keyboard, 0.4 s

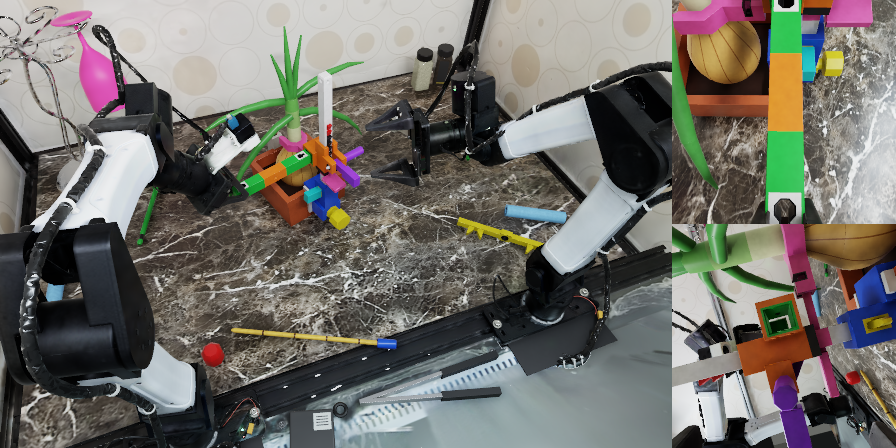R 69 541 597, -98 12 -15, 15 97 -18, 94. L -164 550 509, 49 77 41, 62 3 -79, 18. Camera 730, 0 78 62, 100 0 0

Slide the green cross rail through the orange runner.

L> d7 w5 x18
